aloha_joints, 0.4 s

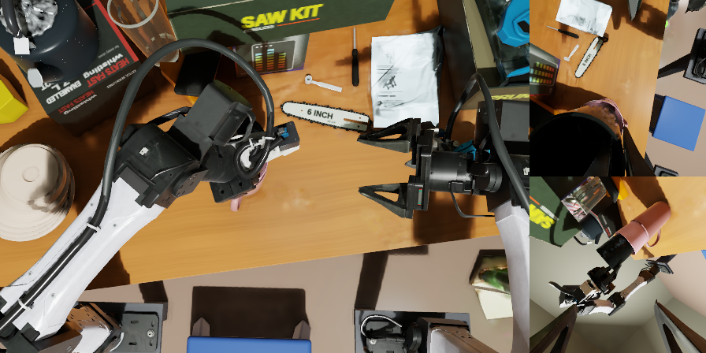R joints -2 82 74 -66 -70 55, 277 -151 286, 13 93 -33, -64 -18 -75, 91. L joints -39 98 101 -69 15 28, 281 21 245, 15 -45 -88, -94 -34 1, 11. Camera 109 -3 954, 22 1 -98, 3 -100 0
[-0.677, 1.705, 1.762, -1.207, 0.269, 0.496, 0.12, -0.041, 1.431, 1.293, -1.157, -1.214, 0.957, 0.99]

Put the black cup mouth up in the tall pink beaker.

[-0.705, 1.684, 1.729, -1.152, 0.201, 0.333, 0.00, -0.041, 1.431, 1.293, -1.157, -1.214, 0.957, 1.00]
